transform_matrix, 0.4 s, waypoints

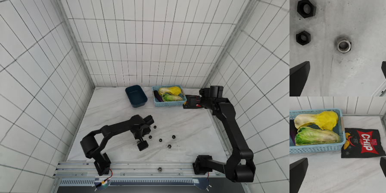R 350 -304 292, 77 0 -64, 1 -100 1, 86. L 163 97 70, -2 3 -100, -89 -46 1, 86. Camera -143 68 880, 66 -2 -75, 0 -100 2
right matrix: 0.637 0.012 0.771 0.350 0.018 -1.000 0.001 -0.304 0.771 0.013 -0.637 0.292; gripper: 0.086
left matrix: 0.455 -0.890 -0.020 0.163 -0.890 -0.456 0.028 0.097 -0.034 0.006 -0.999 0.070; gripper: 0.086

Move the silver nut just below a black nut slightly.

left matrix: 0.454 -0.891 -0.020 0.164 -0.890 -0.455 0.029 0.096 -0.035 0.005 -0.999 0.064; gripper: 0.046
